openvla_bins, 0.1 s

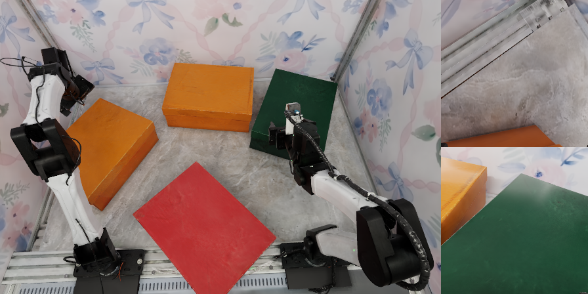R 219 -77 849, -3 -63 77, 99 -13 -7, 94. L -521 -170 948, -26 12 96, 55 -79 25, 93. Camera 858, -1 -53 -85

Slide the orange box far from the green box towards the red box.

128 128 128 128 128 128 255 127 130 134 125 129 128 255
